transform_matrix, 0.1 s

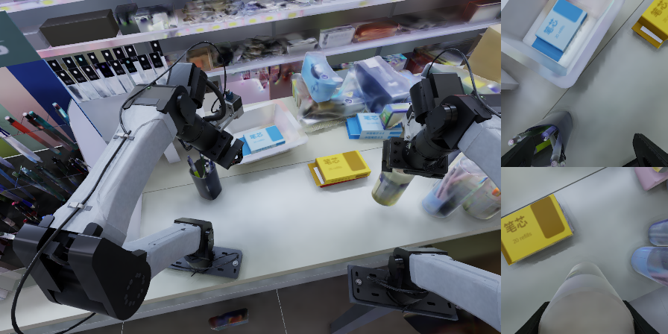R 222 -218 166, 38 -4 -92, -8 -100 1, 64. L 207 190 197, 43 -21 -88, -48 -88 -2, 91. Camera -180 19 630, 61 18 -77, 17 -98 -9
right matrix: 0.921 -0.080 0.382 0.222 -0.070 -0.997 -0.040 -0.218 0.384 0.010 -0.923 0.166; gripper: 0.064
left matrix: 0.763 -0.484 0.430 0.207 -0.434 -0.875 -0.214 0.190 0.479 -0.024 -0.877 0.197; gripper: 0.091

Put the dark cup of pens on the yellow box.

right matrix: 0.913 0.011 0.407 0.255 0.009 -1.000 0.007 -0.200 0.407 -0.003 -0.913 0.185; gripper: 0.050
left matrix: 0.767 -0.438 0.470 0.189 -0.385 -0.899 -0.209 0.221 0.514 -0.021 -0.858 0.208; gripper: 0.092
